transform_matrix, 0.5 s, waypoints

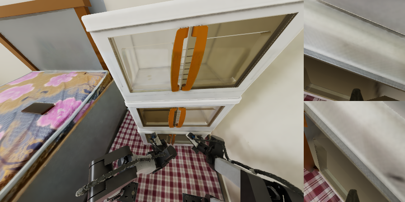R 328 -188 232, 66 53 -53, 73 -62 28, 0. L 305 28 235, 89 15 -42, 31 -89 33, 0. Camera 55 -4 885, 69 16 -71, 15 -99 -7
right matrix: 0.177 0.733 0.657 0.328 0.577 -0.618 0.534 -0.188 0.798 0.285 -0.532 0.232; gripper: 0.000
left matrix: 0.324 0.308 0.894 0.305 0.425 -0.892 0.153 0.028 0.845 0.330 -0.421 0.235; gripper: 0.000

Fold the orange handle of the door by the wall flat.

right matrix: 0.186 0.722 0.667 0.299 0.487 -0.657 0.575 -0.189 0.853 0.218 -0.474 0.253
left matrix: 0.314 0.220 0.923 0.280 0.243 -0.959 0.146 -0.015 0.918 0.179 -0.355 0.219
